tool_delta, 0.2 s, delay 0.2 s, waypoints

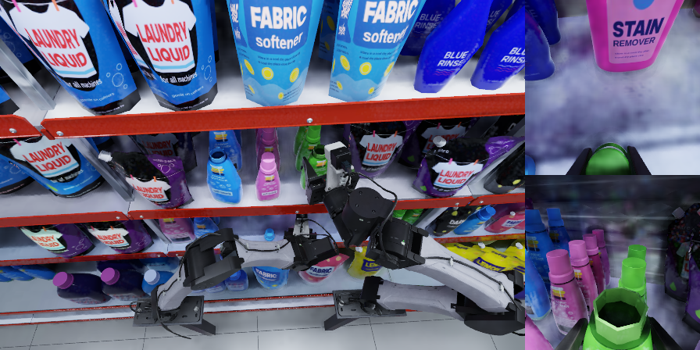R 106 509 370, -29 1 96, 96 -1 29, 50. L 98 923 376, 5 62 78, 100 1 -6, 30. Camera 969, -2 84 54, 100 3 0

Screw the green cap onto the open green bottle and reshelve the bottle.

R501499499500501501457 L500500500501501500470
